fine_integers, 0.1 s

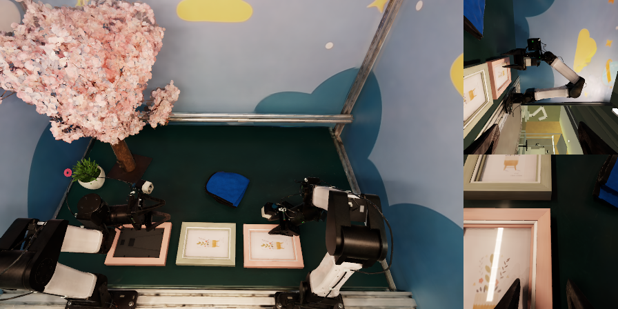R 240 -216 30, -1 69 -73, 100 -1 -2, 48. L 219 132 175, 12 -99 0, 2 0 100, 83. Camera -130 -75 868, 64 0 -77, 1 -100 0
23972,-21567,3038,-17863,-17568,-6885,4835,21932,13164,17537,15688,1102,768,8326

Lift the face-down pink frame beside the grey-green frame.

24289,-21838,5521,-18032,-17875,-6896,4874,21936,13159,17562,15686,1084,783,8354
